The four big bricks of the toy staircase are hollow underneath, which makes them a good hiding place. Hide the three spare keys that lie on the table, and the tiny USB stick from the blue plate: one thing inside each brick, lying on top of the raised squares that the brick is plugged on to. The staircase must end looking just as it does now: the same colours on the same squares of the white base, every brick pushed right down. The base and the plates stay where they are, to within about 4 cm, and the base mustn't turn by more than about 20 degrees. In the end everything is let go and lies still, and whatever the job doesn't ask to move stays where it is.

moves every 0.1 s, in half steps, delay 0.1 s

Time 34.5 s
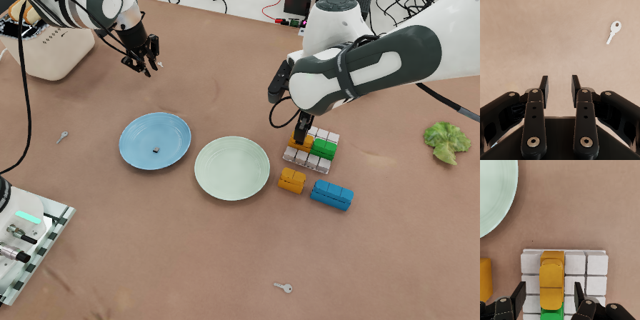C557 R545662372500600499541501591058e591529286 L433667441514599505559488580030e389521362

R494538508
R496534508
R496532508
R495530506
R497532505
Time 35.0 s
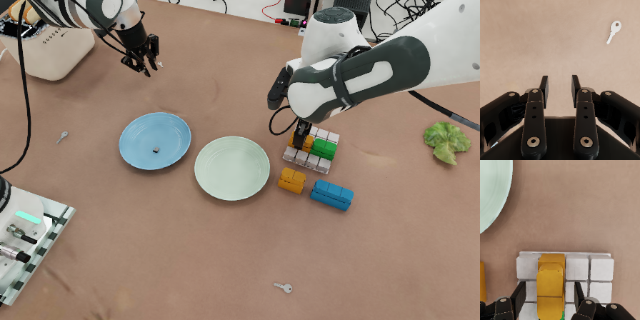C557 R545667372500600499541501591058e590531288 L433667440514599505559488580030e388521361

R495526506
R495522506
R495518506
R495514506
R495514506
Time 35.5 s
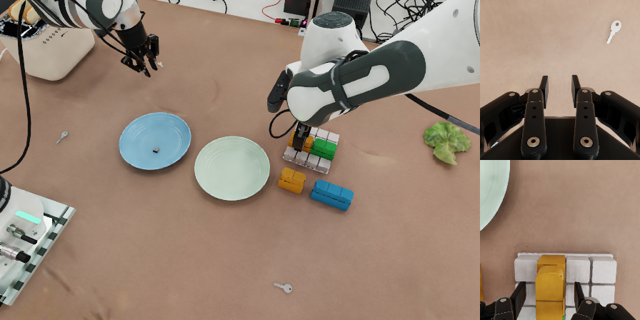C557 R545669372500600499541501591058e590532288 L433667440514599505559488580030e388521361

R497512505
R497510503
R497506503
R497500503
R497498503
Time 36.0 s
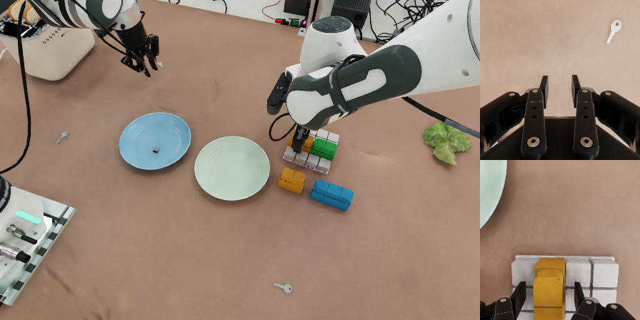C557 R545671372500600499541501591058e589533289 L433667440514599505559488580030e388521361

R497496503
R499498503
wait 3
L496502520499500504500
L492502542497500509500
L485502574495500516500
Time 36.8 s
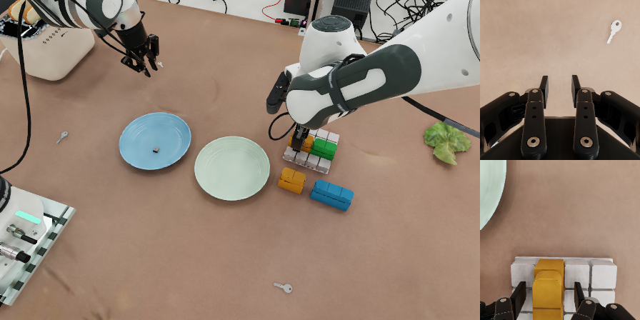C557 R544670373500600500541500591058e589533289 L433667440514599504559489580030e389522362

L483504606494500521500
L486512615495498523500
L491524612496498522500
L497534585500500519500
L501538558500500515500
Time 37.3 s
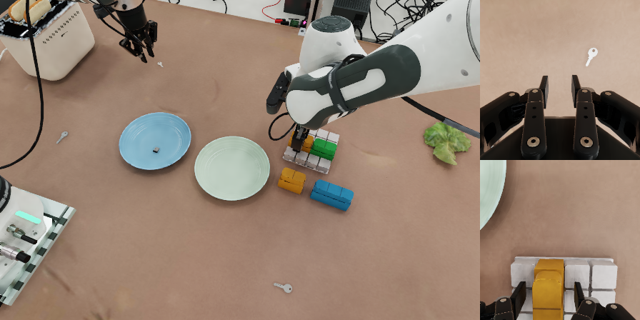C557 R544670373500600500541500591058e589533289 L430663453506600500560497580030e390525365

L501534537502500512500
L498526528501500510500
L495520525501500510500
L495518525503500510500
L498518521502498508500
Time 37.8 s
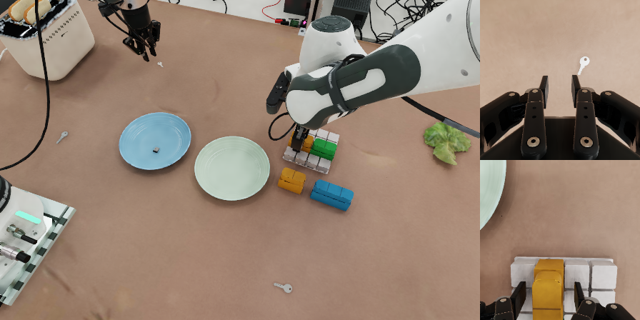C557 R544670373500600500541500591058e589533289 L430665456503600499560499580030e392528369

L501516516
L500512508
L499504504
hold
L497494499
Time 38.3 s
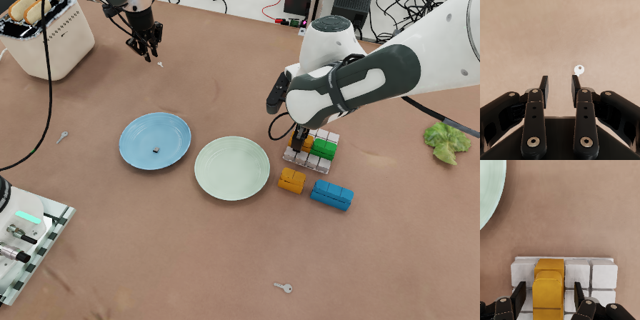C557 R544670373500600499541501591058e589533289 L430668459500600500559500580030e394531371

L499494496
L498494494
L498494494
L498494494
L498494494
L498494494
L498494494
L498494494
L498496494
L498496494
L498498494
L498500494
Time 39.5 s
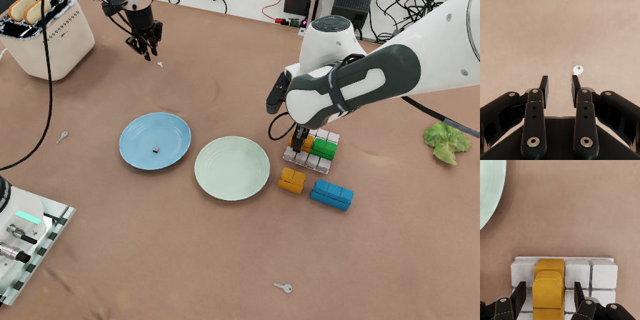C557 R544670373500600499541501591058e589533289 L430667459500600500559500581030e394531371

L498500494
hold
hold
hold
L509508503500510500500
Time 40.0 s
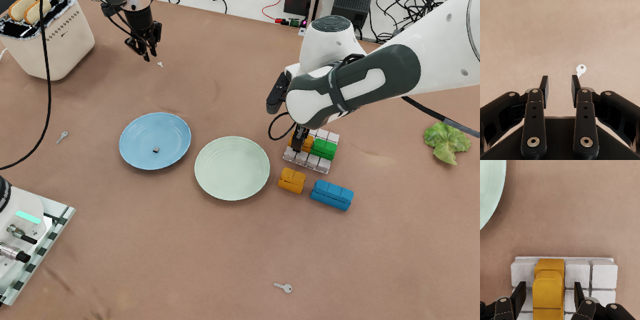C557 R544670373500600499541501591058e589533289 L430667458500600500559500581030e394530370

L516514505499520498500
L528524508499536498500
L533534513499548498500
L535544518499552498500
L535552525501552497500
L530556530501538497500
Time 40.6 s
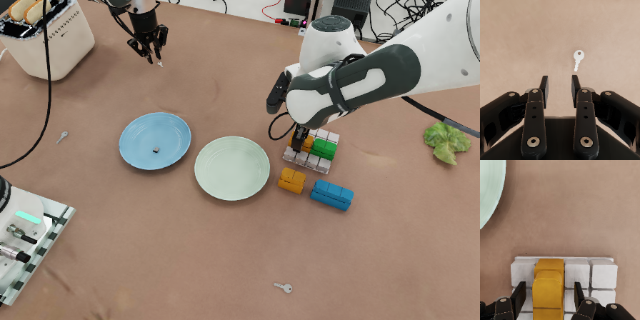C557 R544670373500600499541501591058e589533289 L433669456500600499575501566030e394531371

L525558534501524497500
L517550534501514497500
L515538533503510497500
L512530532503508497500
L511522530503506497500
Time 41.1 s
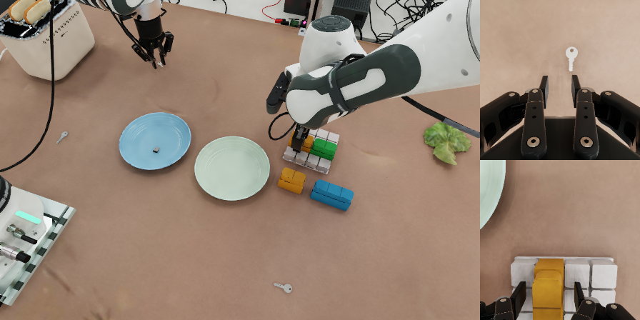C557 R544670373500600499541501591058e589533289 L435674456500600499582501558030e395534373

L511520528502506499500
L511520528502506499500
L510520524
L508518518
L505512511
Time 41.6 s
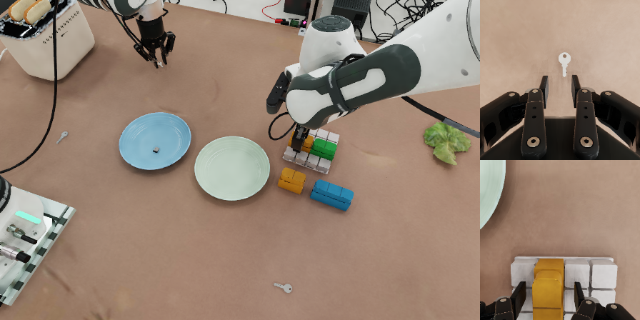C557 R544670373500600499541501591058e589533289 L436675459500600499583500556030e396536375

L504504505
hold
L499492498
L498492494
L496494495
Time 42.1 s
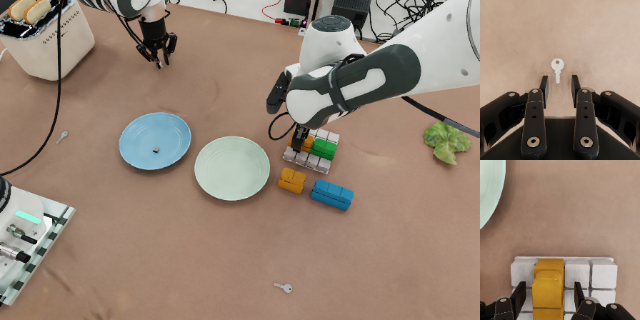C557 R544670373500600499541501591058e589533289 L437677461500600500583500555030e396538377

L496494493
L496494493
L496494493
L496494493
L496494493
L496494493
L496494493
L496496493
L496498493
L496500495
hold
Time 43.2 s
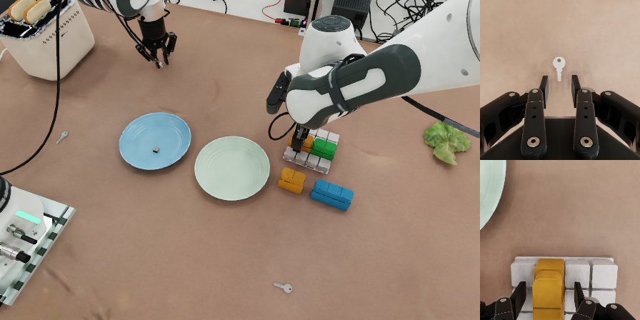C557 R544670373500600499541501591058e589533289 L437676460500600500583500555030e396538376

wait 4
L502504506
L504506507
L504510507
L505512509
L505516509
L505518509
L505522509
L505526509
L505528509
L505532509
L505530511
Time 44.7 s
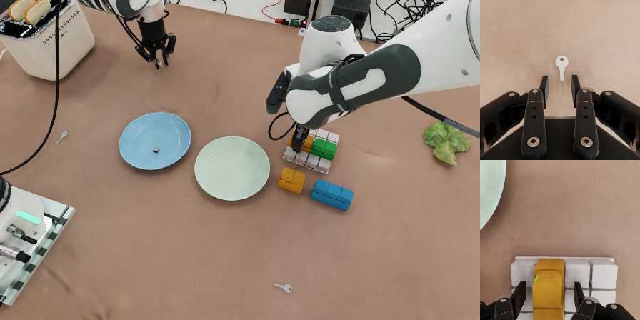C557 R544670373500600499541501591058e589533289 L437677459500600499583500555030e396537376

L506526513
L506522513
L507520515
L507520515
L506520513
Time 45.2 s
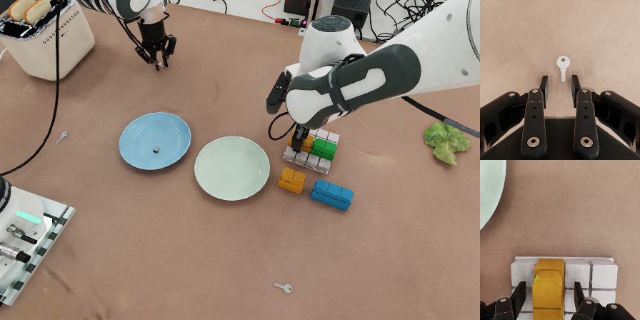C557 R544670373500600499541501591058e589533289 L436678459500600499583501555030e396538376

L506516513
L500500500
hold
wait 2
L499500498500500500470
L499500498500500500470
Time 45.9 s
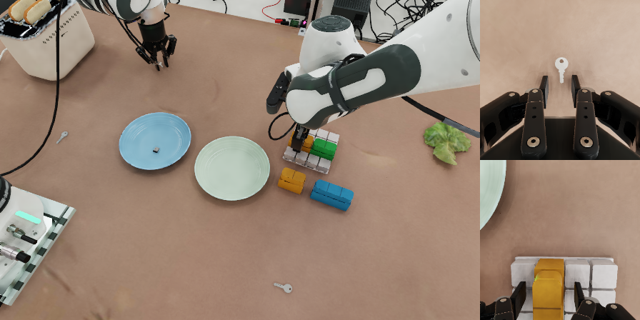C557 R544670373500600499541501591058e589533289 L437678460500600500583500555030e396538377

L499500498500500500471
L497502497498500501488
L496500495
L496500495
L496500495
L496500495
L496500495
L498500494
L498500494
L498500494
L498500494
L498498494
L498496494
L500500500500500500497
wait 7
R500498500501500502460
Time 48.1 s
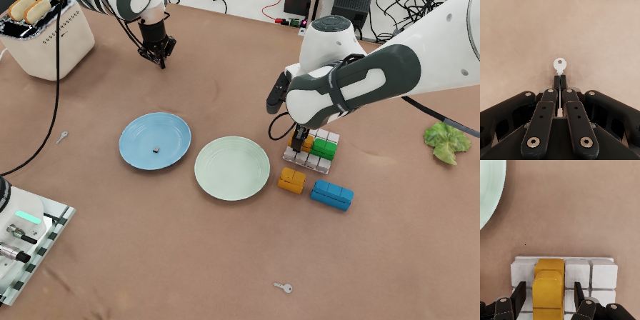C557 R544670373500600499541501591058e589533289 L437678460501600500583499555004e396538377

R500498500501500502460
R500498500501500502460
R500498500501500502460
R498498501501500502468
R498498501500500500468
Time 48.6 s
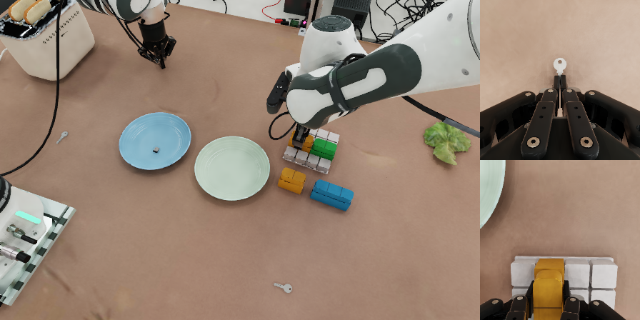C557 R545670373500600499541501591032e589533289 L437678460501600500583499555004e396538376

R498498501500500500468
R498498501
R500498500
R500498500
R500498500
R501488496 L501474497
R503478491 L503448495
R503466491 L536440468500524500497
R505458490 L570432443502548499497
R506452486 L604436417502570499497
R507448483 L621444397502580499497
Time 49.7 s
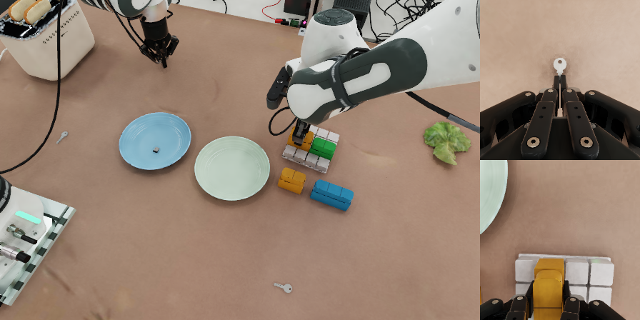C557 R544666374499600501541500591032e590531288 L443674455500600499592500540004e397536374

R507442483 L623450392502584499497
R509438481 L618454396502586499497
R513426467 L613456400504586499497
R517418455 L610456403504586499497
R530414421 L611456405504584499497
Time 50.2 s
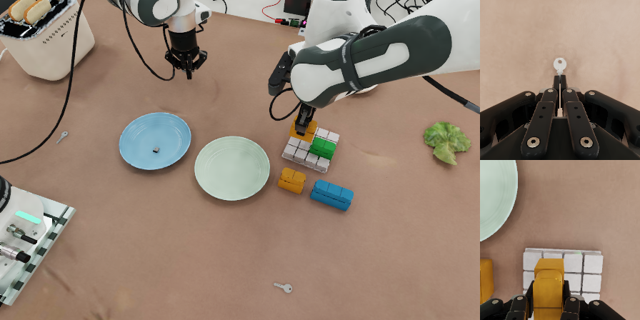C557 R544655374499600501541500591032e593526283 L465671437500600498600499492004e401533369

R540414393 L613454404504586501497
R551438362 L615454405504586501497
R560460343 L618454409504586499497
R563482334 L622452414504586499497
R563494334 L625454417504584499497
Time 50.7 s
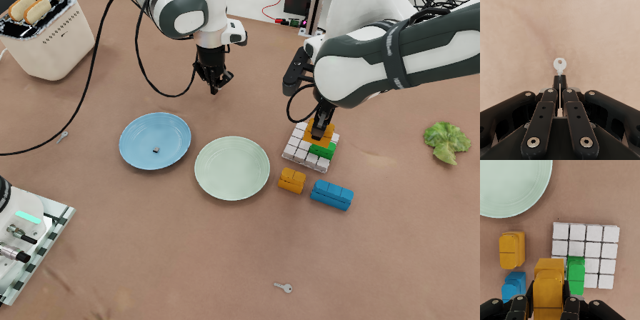C557 R551643357500600499540501592032e600515269 L485668417499600497581499441004e407532364

R559502339 L628458420503584497497
R557504342505504503490 L632464421503584497497
R554520351505504503490 L625474432503576497497
R551536361505504503490 L619480440503570497497
R540548385505504503490 L613484446501564497497
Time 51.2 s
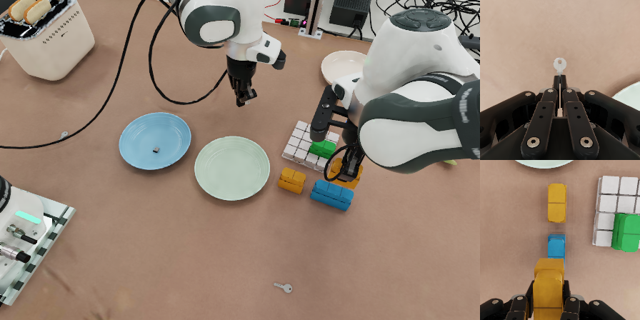C557 R561645330501600498540502592032e609508252 L505662400498600499541500409004e412533360

R530554409505504503490 L610484449501562496497
R516538445505502503490 L610482449501560496497
R506518471 L611480446501560496497
R499502490 L612478444501560496497
R495494497 L614478443501560496497
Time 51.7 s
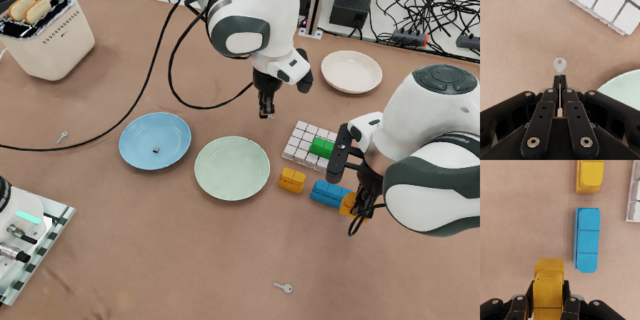C557 R567654317500600498540502592032e611506246 L520661388498600499502499400004e419539359

R493492498 L614478443501560496497
R495492497 L614478443499560496497
R497494497 L601490454499550496497
R499494496 L585502465499540496497
R503496495 L564514484501524496497
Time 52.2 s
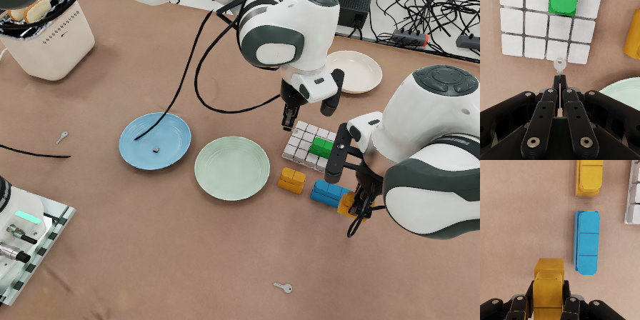C557 R565653317499600500540501592032e611506245 L535660376497600499466499406004e427546357

R503498497 L549518495501514496497
R504500501 L537518503501506496497
R503502503 L531516505501504496497
R503502503 L529514506500502494497
L529512506502502493497
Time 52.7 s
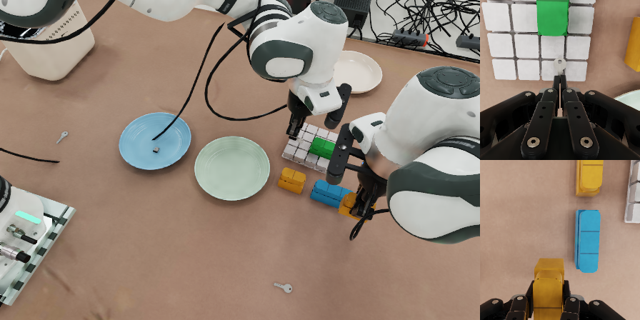C557 R566653316499600500541500591032e612506244 L538666374496600499460498409004e431553357

L531508505502502493497
L531504505502502493497
L531502505501502491497
L531502505503502491497
L531496505503502491497
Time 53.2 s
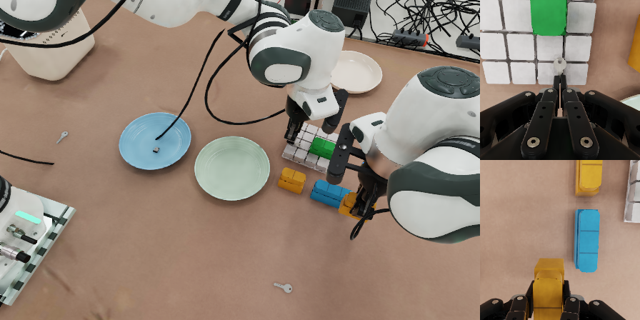C557 R566653316499600500541500591032e612506244 L537670374496600498460497409004e432555357

L531492505504502492497
L530488503504502492497
L531486505504502492497
L531486505504502492497
L531486505504502492497
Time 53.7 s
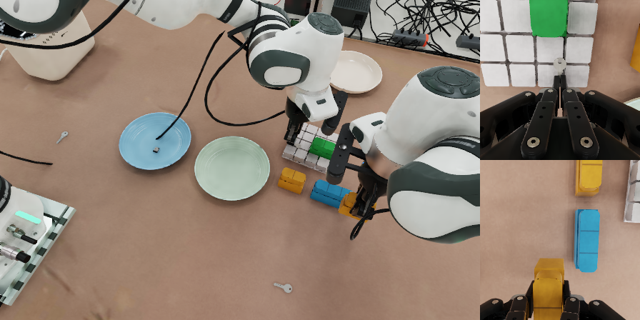C557 R566653316499600500541500591032e612506244 L538671374496600498459497409004e432555357

L526488504502502493497
L520492502
L511498503
L504502501
L500504500
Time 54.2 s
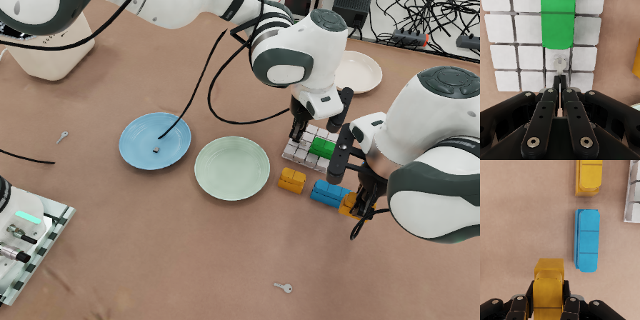C557 R566653316499600500541500591032e612506244 L541669374499600500458500409004e432556357

hold
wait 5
L499500503
L499504504
L502506506500502500497
L502510506
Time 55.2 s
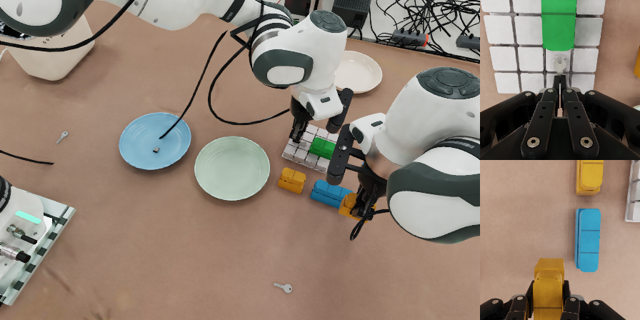C557 R566653316499600500541500591032e612506244 L541670375499600500458499409004e432556357

L502512506
L503514503
L503516503
L503516501
L503514501
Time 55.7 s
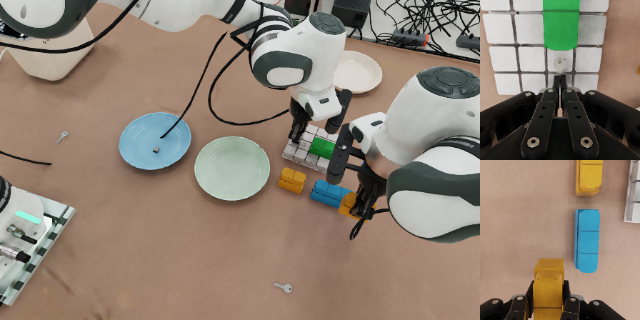C557 R566653317499600500541500591032e612506244 L541671375499600500457499410004e433557357

L503514501
L502518499
L502520499
L502520499
L502520499
L502520499
L502520499
L502520499
L500500500
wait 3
L500500500500500500531
L500500500500500500531
L500500500500500500531
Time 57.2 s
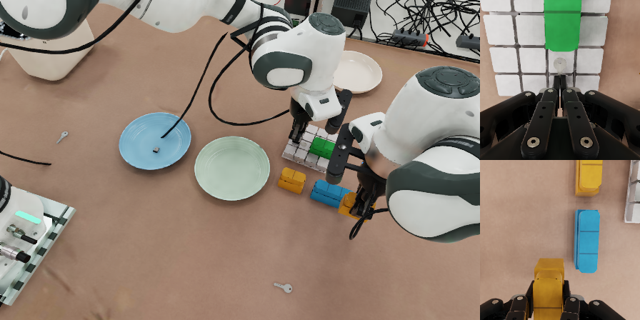C557 R566653317499600500541500591032e612506245 L542672375500600500457500410010e433558357

L499500498500500500518
L499500498500500500505
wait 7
L499476498
L497452499
L496426499
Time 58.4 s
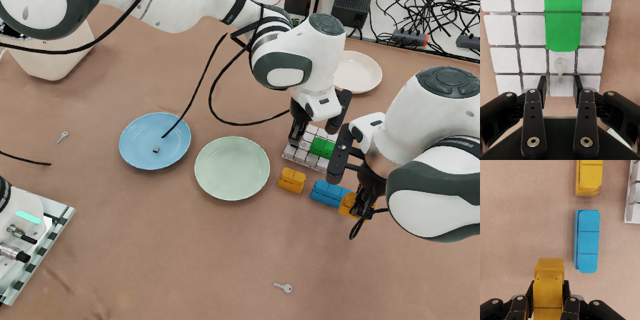C557 R566653317499600500541500591032e612506245 L542672375500600500457500410035e433557357

L489404499
L442414503499488503500
L395432508497476505500
L348460510495464506500
L319480510493456504500
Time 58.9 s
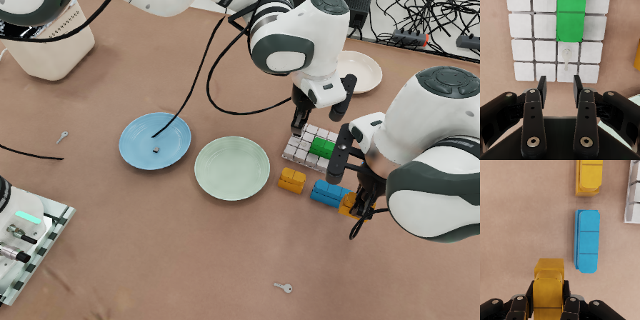C557 R566653317499600500541500591032e612506245 L540661378501600502461503408035e429550357

R495498523 L304488509494454502500
R487498546 L299490506494452502500
R480496584 L298488502497452503500
R474500611 L299486500497450503500
R472504630 L303486501499450503500
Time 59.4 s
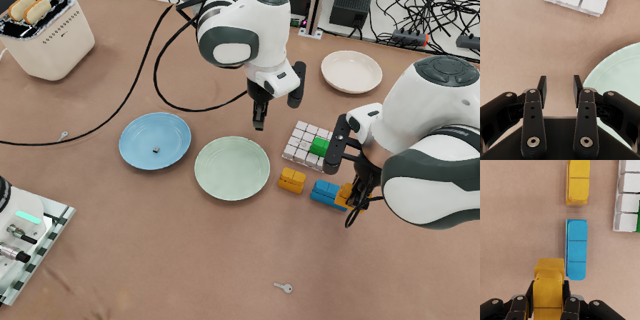C557 R563651326498600503541499591032e610508249 L510663383501600500487500401035e413532358

R468508638494502495490 L304486505499450503500
R466510640492502496490 L305486506501450502500
R463508642492500496490 L308486508501448502500
R461508638492500496490 L309486507501448502500
R461504636493500498490 L309486507503448501500
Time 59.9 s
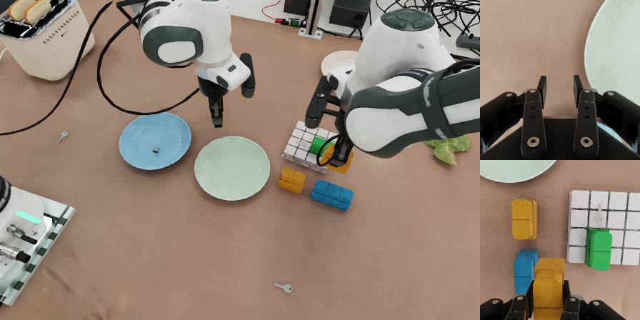C557 R559650349499600502541499591032e603512264 L484664387500600499510498401035e401521354

R463504616493500498490 L312486508503448501500
R468504598 L314488508503448501500
R474506558 L314488508503448501500
R481504527 L316488509503448501500
R487502504 L316488509504450501500
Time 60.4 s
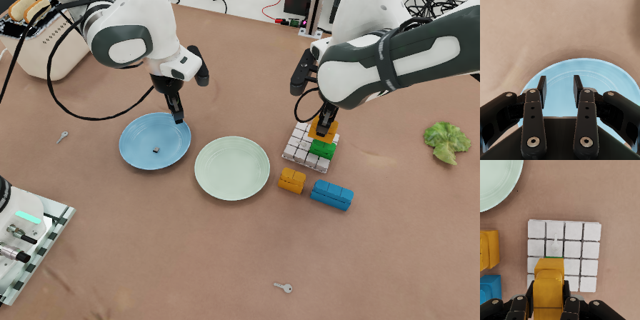C557 R555650369500600502541498591032e598520277 L455665391500600498537498407035e390514346

R489498493 L318488509504452501500
R491496490 L318488507504454501500
R491496490 L320490506503454501500
R491498490 L320490506503454501500
R489498493 L322490507503454501500
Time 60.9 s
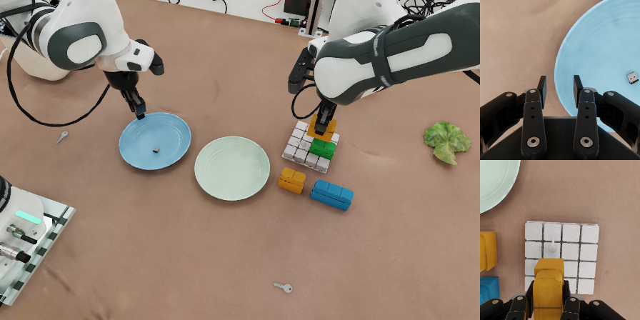C557 R554650370501600500541499591032e597521278 L424666396500600498564498423035e382510340

R489500493 L324490507504454501500
R490500495 L327492504504454501500
R495502497 L329492501503454501500
L332492500503454501500
L336492499503454501500
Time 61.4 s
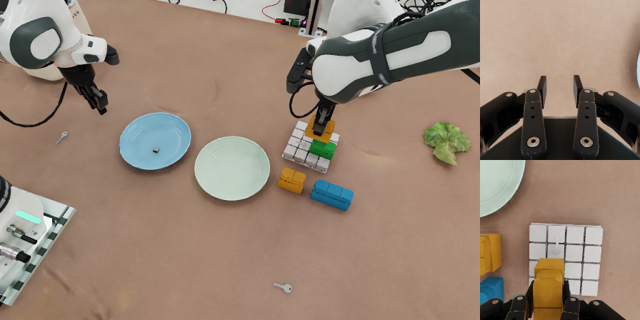C557 R553650369500600499541501591032e597521278 L397668401500600498580499440035e376508338

L339492500502454499500
L360492495502460499500
L380492491502466499500
L424492486502478499500
L459492482502486499500
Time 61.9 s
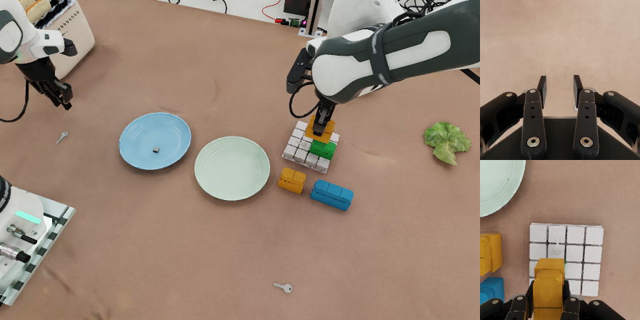C557 R553650369500600499541501591032e597521278 L371668404500600499592499461035e370508339

L483494480502492499500
L492494480
L493494479
L493494477
L492494480
L493492483
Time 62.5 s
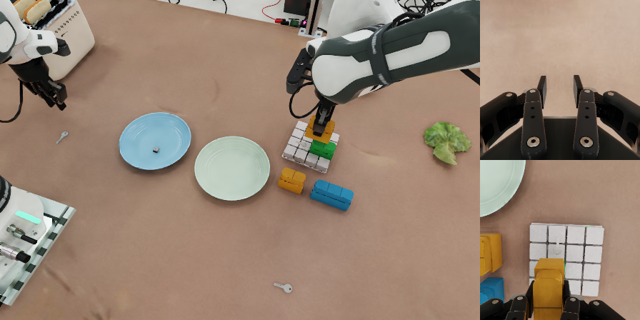C557 R553651369500600499541501591032e597521278 L369668404500600499593499464035e369508339

L495490491
L499490496
L502492499
L502496499
hold
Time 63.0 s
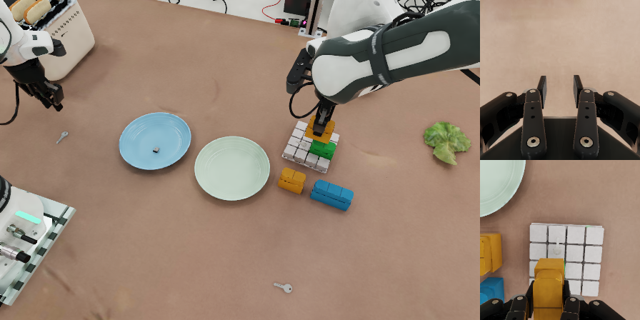C557 R553651369500600499541501591032e597521278 L368667402500600500594500466035e369507336

L504502501
L504504501
L503504501
hold
hold
